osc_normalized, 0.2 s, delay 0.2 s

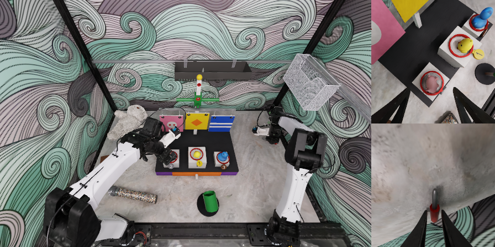R 462 -466 18, 8 -29 -95, 86 -46 21, 29. L 307 133 167, 34 -41 -85, -76 -65 1, 80. Camera -55 59 792, 65 0 -76, 0 -100 0

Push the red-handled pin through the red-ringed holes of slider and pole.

[-0.002, 0.003, 0.067, -0.005, 0.000, 0.003, 1.00, 0.000, 0.000, 0.000, 0.000, 0.000, 0.000, -0.66]
